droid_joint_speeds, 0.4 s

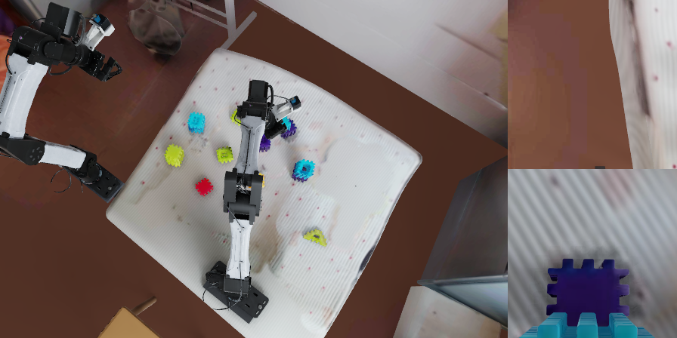R joints 30 136 121 -57 28 54, 501 -112 96, 48 -26 -84, -48 -88 0, 48. L joints 12 76 97 -83 6 11, 274 352 315, 48 0 -87, -1 -100 0, 94. Camera 30 -353 1234, 25 18 -95, 60 -80 0

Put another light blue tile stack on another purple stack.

[-0.01, 0.00, 0.00, 0.01, 0.00, -0.01, 0.67, 0.00, 0.00, 0.00, 0.00, 0.00, 0.00, 0.00]
